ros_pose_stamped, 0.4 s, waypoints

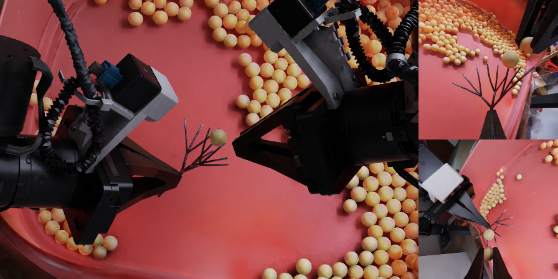R 335 -97 144, 5 82 -57, 61 -47 -63, 11. L 319 -25 90, 11 -82 -56, -83 -39 40, 0. Camera 132 -74 792, 30 2 -95, 1 -100 -1
right_pose: {position: {x: 0.3347, y: -0.0970, z: 0.1440}, orientation: {x: -0.841, y: -0.276, z: -0.172, w: 0.433}}
right_gripper: {position: 0.0105}
left_pose: {position: {x: 0.3190, y: -0.0246, z: 0.0901}, orientation: {x: 0.789, y: -0.398, z: 0.264, w: 0.386}}
left_gripper: {position: 0.0000}

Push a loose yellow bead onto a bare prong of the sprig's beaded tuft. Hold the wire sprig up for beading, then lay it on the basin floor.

right_pose: {position: {x: 0.3274, y: -0.0955, z: 0.1388}, orientation: {x: -0.842, y: -0.273, z: -0.163, w: 0.435}}
right_gripper: {position: 0.0000}
left_pose: {position: {x: 0.3189, y: -0.0245, z: 0.0898}, orientation: {x: 0.790, y: -0.397, z: 0.264, w: 0.386}}
